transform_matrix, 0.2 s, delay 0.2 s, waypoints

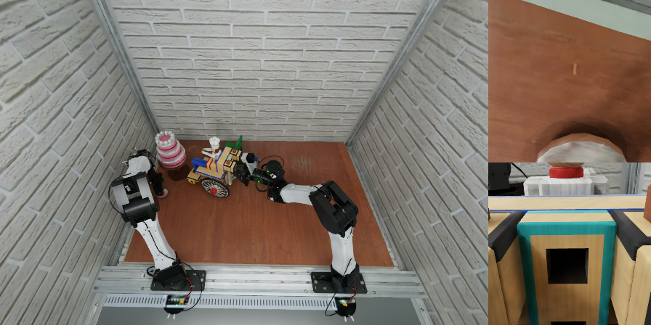R 399 113 199, 33 94 4, 94 -33 -1, 31. L 365 466 34, -1 -1 -100, 97 25 -1, 21. Camera -115 67 889, 62 0 -79, 1 -100 1
right matrix: -0.003 0.945 0.328 0.399 -0.041 -0.328 0.944 0.113 0.999 -0.010 0.040 0.199; gripper: 0.031
left matrix: -0.248 0.969 -0.012 0.365 0.969 0.248 -0.009 0.466 -0.006 -0.014 -1.000 0.034; gripper: 0.021

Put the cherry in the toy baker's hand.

right matrix: -0.005 0.942 0.336 0.399 -0.044 -0.336 0.941 0.113 0.999 -0.011 0.043 0.201; gripper: 0.000
left matrix: -0.026 0.998 0.056 0.365 0.990 0.018 0.141 0.426 0.139 0.059 -0.988 0.144; gripper: 0.015
